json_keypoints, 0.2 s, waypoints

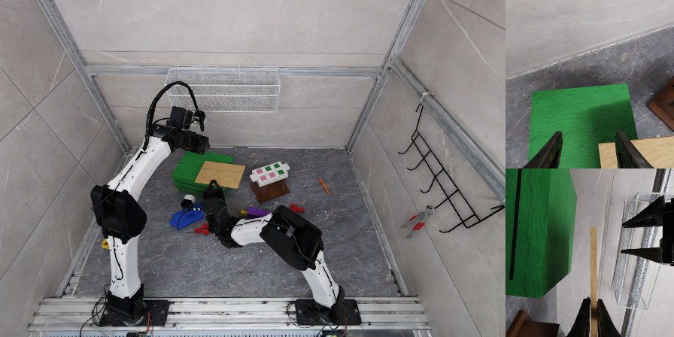R 391 80 170, 98 17 -6, 4 8 100, 5. L 532 134 235, 61 -24 -75, -36 -93 0, 50. Camera -138 -54 877, 65 -1 -76, -1 -100 1
{"right": {"points": [272.5, 60.1, 176.5, 390.0, 79.4, 157.3, 391.1, 81.5, 182.0]}, "left": {"points": [458.4, 163.5, 325.4, 519.5, 102.0, 235.5, 544.7, 166.9, 235.1]}}

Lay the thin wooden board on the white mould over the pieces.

{"right": {"points": [270.1, -68.2, 199.0, 379.9, -19.6, 189.7, 379.7, -19.4, 209.7]}, "left": {"points": [457.3, 164.1, 325.2, 518.5, 101.9, 235.7, 544.6, 167.1, 235.8]}}
